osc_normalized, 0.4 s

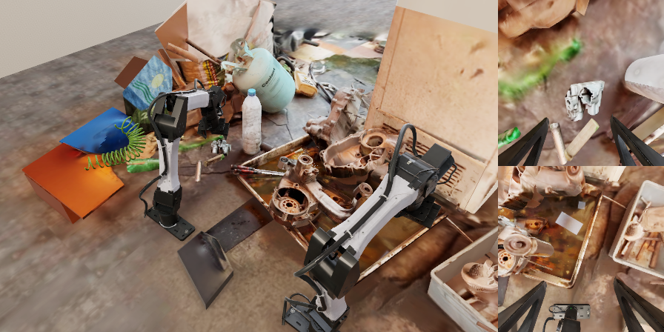R 273 -355 307, 48 1 -88, 2 -100 0, 92. L 393 443 99, 27 11 -96, 52 -86 4, 84. Camera -419 -396 969, 58 47 -67, 63 -78 0

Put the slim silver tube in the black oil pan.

[0.000, 0.000, 0.000, 0.000, 0.000, 0.000, -1.00, -0.344, -0.087, 0.051, 0.021, 0.010, 0.080, -0.82]
